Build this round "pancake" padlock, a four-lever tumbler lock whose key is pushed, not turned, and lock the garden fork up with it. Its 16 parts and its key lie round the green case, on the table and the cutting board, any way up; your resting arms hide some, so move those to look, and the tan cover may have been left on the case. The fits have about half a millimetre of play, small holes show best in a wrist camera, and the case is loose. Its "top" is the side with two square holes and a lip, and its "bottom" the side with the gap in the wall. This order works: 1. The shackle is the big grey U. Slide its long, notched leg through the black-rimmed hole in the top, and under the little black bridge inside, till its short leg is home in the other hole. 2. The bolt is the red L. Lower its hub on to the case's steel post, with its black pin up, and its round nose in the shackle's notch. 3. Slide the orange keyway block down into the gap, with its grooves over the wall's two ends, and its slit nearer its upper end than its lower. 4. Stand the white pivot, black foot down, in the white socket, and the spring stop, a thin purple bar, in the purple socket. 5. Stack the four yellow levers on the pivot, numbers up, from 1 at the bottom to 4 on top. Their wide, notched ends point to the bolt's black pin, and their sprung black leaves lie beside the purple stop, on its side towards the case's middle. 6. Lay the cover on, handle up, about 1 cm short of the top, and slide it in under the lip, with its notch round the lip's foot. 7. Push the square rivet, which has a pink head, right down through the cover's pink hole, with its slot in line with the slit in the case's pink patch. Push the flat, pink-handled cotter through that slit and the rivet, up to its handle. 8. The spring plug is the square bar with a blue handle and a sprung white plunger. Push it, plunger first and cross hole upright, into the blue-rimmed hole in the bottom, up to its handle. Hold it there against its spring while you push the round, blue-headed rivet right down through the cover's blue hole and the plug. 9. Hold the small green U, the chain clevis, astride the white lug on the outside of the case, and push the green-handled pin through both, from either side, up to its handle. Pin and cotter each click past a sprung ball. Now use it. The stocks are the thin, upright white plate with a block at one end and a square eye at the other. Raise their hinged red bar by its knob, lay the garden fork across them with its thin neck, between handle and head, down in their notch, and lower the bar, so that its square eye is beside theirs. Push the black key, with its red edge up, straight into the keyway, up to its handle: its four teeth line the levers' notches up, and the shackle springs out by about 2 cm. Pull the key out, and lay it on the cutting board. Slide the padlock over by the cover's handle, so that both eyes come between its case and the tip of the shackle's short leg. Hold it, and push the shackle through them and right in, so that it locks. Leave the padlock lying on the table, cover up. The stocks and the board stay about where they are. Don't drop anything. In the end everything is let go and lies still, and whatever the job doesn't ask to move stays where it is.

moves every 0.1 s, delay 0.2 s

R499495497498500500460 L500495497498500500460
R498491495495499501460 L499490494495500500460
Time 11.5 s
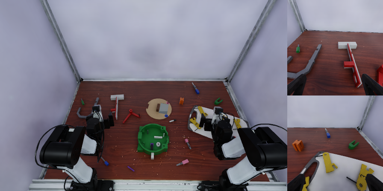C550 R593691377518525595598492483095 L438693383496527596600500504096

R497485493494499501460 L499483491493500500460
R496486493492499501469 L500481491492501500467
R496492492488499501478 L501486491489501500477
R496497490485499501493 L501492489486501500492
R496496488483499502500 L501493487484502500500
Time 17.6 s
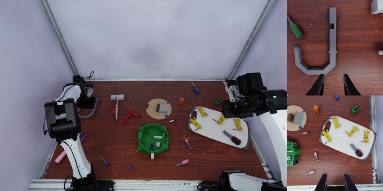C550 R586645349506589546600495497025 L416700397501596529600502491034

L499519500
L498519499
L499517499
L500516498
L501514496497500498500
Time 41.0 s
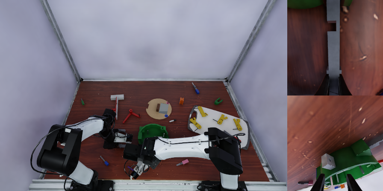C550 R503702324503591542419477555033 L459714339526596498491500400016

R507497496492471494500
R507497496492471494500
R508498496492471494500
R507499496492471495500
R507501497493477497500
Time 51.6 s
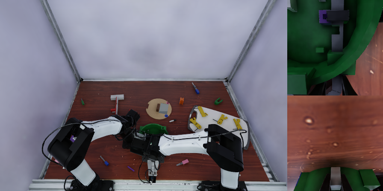C550 R506711324497596527400495505014 L483713339527596499491502400027

L499501499
L498495502
L496490504
L493482505
L493475506502500499500
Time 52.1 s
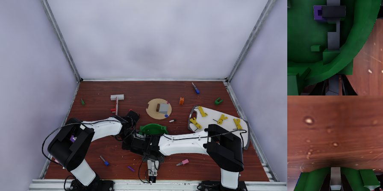C550 R506711324497596527400495505014 L482714337526597497491500400027

L492467508503500498500
L490464506503501498500
L492473503
L495483501
L498491500
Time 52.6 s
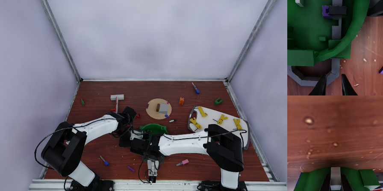C550 R506711324497596527400495505014 L478705339527596500494502400027

L500493502
L501493504
L502493505502502499500
L502493505
L502495503
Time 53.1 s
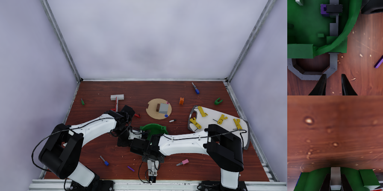C550 R506711324497596527400495505014 L478704338526597498492500400027

L500498501
L500499500
hold
hold
hold
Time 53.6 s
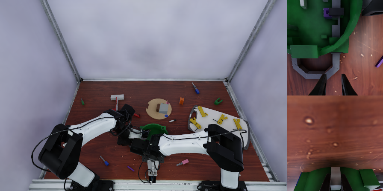C550 R506711324497596527400495505014 L478703339526596499491502400027

R500501499500499499521 L500499504500497500500
R500501499500499499521 L500498508499495501500
R500500500500499500517 L500497516498490502500
R499492503 L500497522497486503500
R497489504503499502500 L498501529494480506500
R497489504503499501500 L495504533493476508500
R497483502503499501500 L493505536493474509500
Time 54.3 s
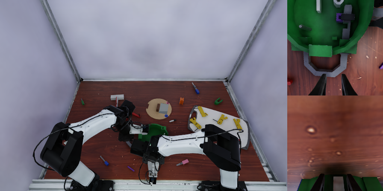C550 R507714323499597525400497506033 L480700346527596502500502400027

R497478499 L491506536493472509500
R496468497 L489507535493471509500
R497462494 L488509534493471510500
R499459491 L486511534493471510500
R501459489 L485512533492471510500
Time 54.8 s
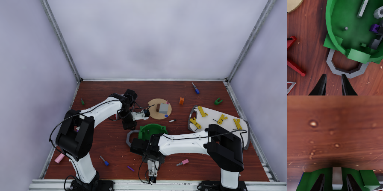C550 R506708323497597526400496505033 L481698362520598504531497405027

R504471492 L483514533493470510500
R505483495 L482516532493470510500
R506492497 L481517529493471510500
R504494498 L481518525494473510500
R501494499 L483517518494478509500
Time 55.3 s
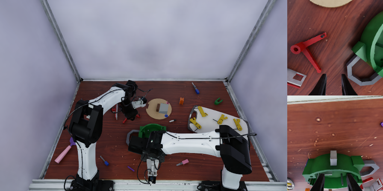C550 R506699321497597526400496505033 L479699377512599504560496420027

R500494499 L484517513495481508500
R499494500 L486516511495484508500
R498495500 L486517510496485507500
R498496501 L487517509496487507500
R499498500 L488516507496489507500
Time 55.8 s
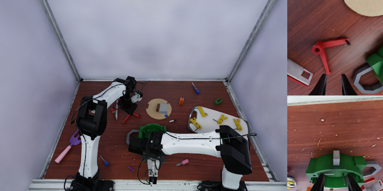C550 R507698320498596527400497505033 L476701385507600503576497435027

L490515505497492506500
L490515504497492506500
L490516504497492506500
L489516507497491506500
L490516505497492506500
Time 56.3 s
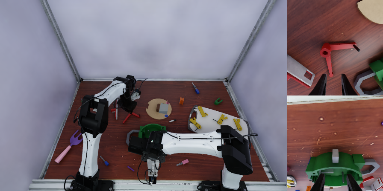C550 R506697320498596527400496505033 L475701387505600503581497441027

L490515503497494506500
L492515500497496505500
L493514500497497505500
L493514500497497505500
L493514500497497505500
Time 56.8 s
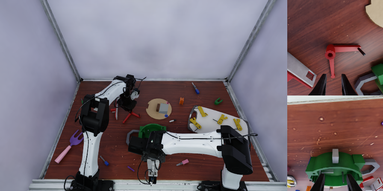C550 R506697320498596527400496505033 L474702389504600503583498444027

L494513499498497504500
L495507499499498503500
L497502499
L498501499
hold
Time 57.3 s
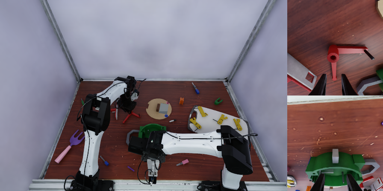C550 R506697320498596527400496505033 L473705389500600501585500447027

hold
L500501498
hold
hold
hold
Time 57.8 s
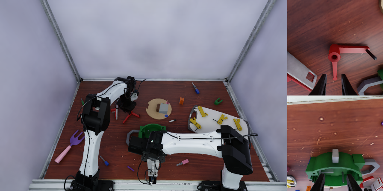C550 R506697320498596527400496505033 L472706389499600500585501447027

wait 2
L502507500
L503513501
L503513501
L504514503
L504515503
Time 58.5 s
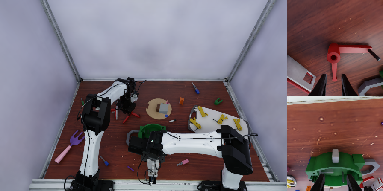C550 R506697320498596527400496505033 L472708388499600499585500447027

L504516503
L503514502
L503514502
L503514502
L503515502
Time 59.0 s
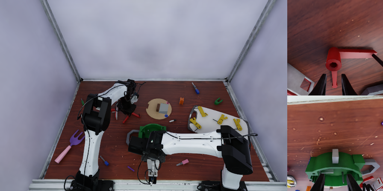C550 R506697320498596527400496505033 L472711388500600500585501447027

L503516501
L503513500
L503510501
L503507502
L503507501
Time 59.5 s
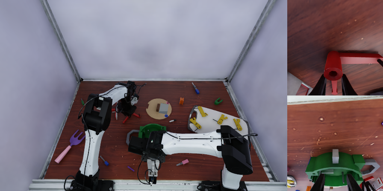C550 R506698320498596527400496505033 L472714389500600501585501447027

L503507500
L503506500
L502506500
L501504500
hold
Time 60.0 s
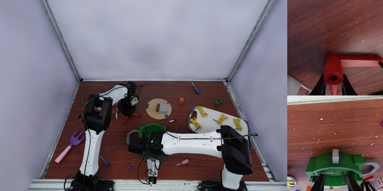C550 R506698320498596527400496505033 L472716389500600500585501447027

hold
hold
hold
L500499500500501500474
L500499500500501500474
L500499500500501500489
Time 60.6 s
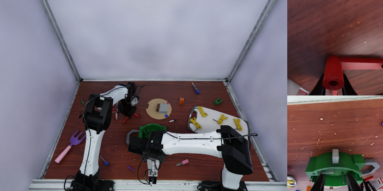C550 R506698320498596527400496505033 L472716389500600500585500447012

L500499500500501500490
L500499500500501500490
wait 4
L501487500
L501476500
L513463492502495499490
L525453483503491498490
L533452474504487498490
L535451472505485497490
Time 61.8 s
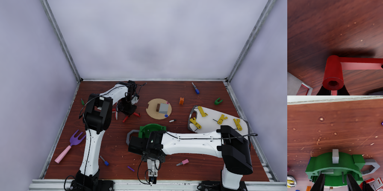C550 R506697320498596527400496505033 L474712387499600499586500449011

L531457472504483497490
L516472479502485498490
L515479476500484498490
L517481472500483498490
L523477467501481497490
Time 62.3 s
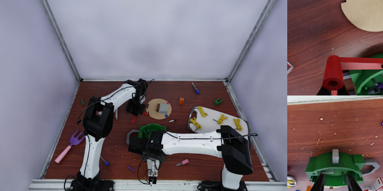C550 R506697320498596527400496505033 L487700379501600503591500460011

L520476475502485497490
L520479474502484497490
L519485471500482498490
L520489465499480498490
L522492462499480499490
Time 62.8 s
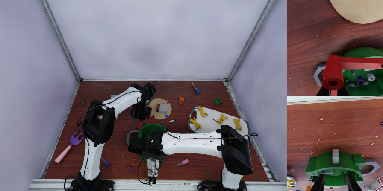C550 R506697320498596527400496505033 L496697368501600502597499475011

L519493465500481499490
L514494472500482498490
L510494479501484498490
L508493485501486498490
L507495490502489497490
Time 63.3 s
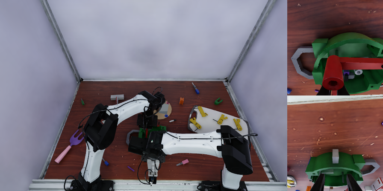C550 R506697320498596527400496505033 L503699355498600498600502491011

L505497493502492497490
L503499495502494497490
L503498497502495497490
L504498497503496497490
L505498497502497497490
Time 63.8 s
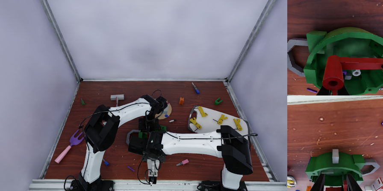C550 R506697320498596527400496505033 L504702353498600498600502499011

L504498496502497498490
L504495498502497498490
L502495498502497498490
L501494498502498498490
L501494498
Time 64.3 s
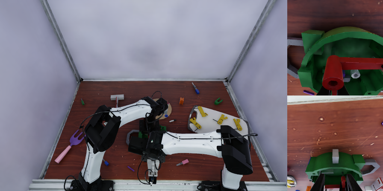C550 R506697320498596527400496505033 L505703352499600498600501501011

L501493498
L501492499
L501492499
L501493500
L500496500
